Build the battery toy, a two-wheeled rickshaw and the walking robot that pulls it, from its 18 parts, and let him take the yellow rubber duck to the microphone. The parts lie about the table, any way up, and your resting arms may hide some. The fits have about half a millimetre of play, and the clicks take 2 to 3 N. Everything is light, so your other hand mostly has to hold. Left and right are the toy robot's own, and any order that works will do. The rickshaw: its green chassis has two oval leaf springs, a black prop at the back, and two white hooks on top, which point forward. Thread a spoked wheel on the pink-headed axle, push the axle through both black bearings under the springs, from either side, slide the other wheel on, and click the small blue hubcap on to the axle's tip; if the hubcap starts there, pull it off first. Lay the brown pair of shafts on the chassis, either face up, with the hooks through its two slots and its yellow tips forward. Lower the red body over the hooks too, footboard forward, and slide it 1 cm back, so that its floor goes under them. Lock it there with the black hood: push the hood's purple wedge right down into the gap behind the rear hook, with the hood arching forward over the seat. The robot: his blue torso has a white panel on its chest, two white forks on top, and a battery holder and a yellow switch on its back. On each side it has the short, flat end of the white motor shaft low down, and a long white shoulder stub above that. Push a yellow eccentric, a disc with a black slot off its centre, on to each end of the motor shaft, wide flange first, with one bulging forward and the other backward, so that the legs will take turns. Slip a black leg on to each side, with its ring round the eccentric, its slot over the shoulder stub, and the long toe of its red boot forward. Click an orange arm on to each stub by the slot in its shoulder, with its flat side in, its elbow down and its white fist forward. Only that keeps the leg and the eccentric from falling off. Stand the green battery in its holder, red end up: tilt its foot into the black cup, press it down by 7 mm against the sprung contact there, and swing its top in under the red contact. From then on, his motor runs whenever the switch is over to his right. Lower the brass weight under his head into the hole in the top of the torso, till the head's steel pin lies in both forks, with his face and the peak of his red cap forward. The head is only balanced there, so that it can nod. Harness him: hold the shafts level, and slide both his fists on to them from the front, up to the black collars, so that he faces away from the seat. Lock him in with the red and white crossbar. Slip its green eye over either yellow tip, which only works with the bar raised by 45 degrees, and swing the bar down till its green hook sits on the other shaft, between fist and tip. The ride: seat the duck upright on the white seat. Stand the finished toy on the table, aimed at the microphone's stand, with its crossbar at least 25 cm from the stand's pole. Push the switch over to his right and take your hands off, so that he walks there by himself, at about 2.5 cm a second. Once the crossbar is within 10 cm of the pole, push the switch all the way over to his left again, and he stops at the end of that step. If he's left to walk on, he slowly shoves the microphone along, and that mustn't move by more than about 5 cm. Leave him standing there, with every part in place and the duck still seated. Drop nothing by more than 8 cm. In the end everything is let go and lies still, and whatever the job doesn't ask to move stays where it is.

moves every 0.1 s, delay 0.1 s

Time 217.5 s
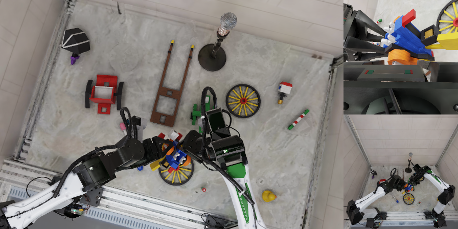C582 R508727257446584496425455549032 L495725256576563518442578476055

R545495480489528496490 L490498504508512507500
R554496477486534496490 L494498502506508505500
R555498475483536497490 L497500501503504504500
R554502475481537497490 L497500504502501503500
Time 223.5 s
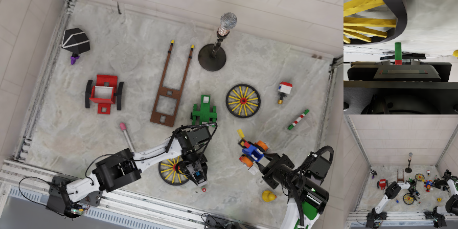C582 R577743246463585538568497573032 L527773225537548420592495540035

R501509494495500501490 L496505498497500504500
R501508494495501501490 L496505498497499505500
R501508494495501501490 L496505498497499505500
R501508494495501500490 L497505497497500505500
R501508494495500500490 L497505498497500504500
R501508494495500500490 L496505498497500505500
R501508494495500501490 L496505498497499505500
R501508495495501501490 L497505497497500505500
R501508495495501501490 L497505498497500505500
R501507495496501501490 L496505498497500504500
R501507495496500500490 L496505498497499505500
R501507495496500500490 L496505497497499505500
R501507494496500501490 L496505497497500505500
R500507494495501501490 L496505498497500505500
R500507495495501501490 L496505498497500505500
R500507495496500501490 L496505498497499505500
R500507495496500500490 L496505498497500505500
R500507495496500500490 L499508493497499504500
R500507495496500501490 L502510488498499504500
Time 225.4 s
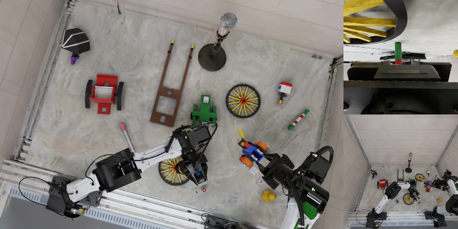C582 R578743246463585538569498573032 L527773225537547420592495540035

R500507495495500501490 L503512486497498504500
R500507494495500501490 L502510488498499504500
R500507495496500501490 L502508490498499504500
R500507495496500500490 L503506493498498503500
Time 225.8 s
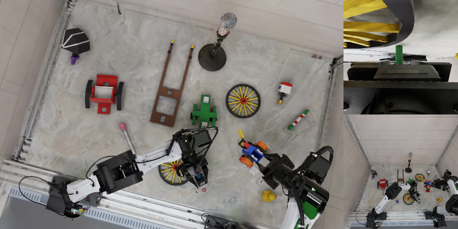C582 R577743246463585538569498573032 L528775222537547420592496540035

R500507495496500500490 L502507493498498504500
R500507495496500500490 L501508492498499504500
R500507495496500501490 L502507491499499504500
R500507495496500501490 L501508491499499504500
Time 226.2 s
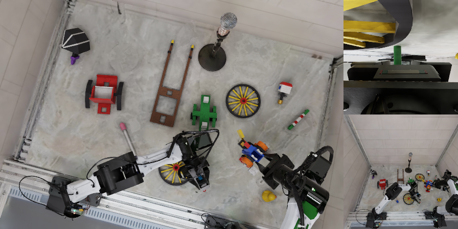C582 R577743246463585537569498573032 L530776220538547420591495541035

R500507495496500501490 L499508493499499504500
R500507495496500500490 L498507496499499505500
R500507495496500500490 L498506499499499504500
R500507495496500501490 L498506499499499504500
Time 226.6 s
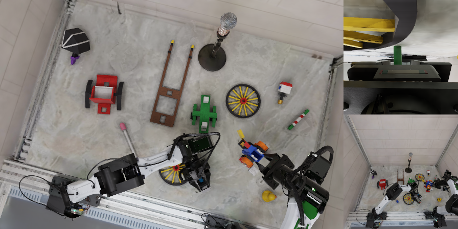C582 R578743246463585537569498573032 L530776219538546420591495541035

R500506496496500501490 L498506499499499504500
R500506496496500501490 L498506499499499504500
R500506496496500501490 L497506499499499505500
R500505496497500500490 L497506499499499505500
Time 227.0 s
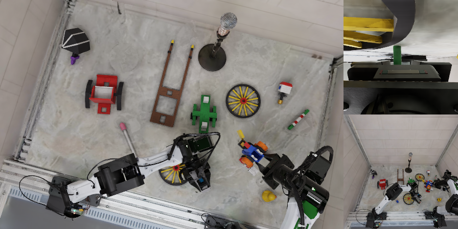C582 R578743245463585537569499573032 L530776219538546420591495541035

R500505496497500500490 L497506499499499504500
R500505496 L497506499499499504500
R500504497 L497506499499499504500
R500504497 L497506499499499504500
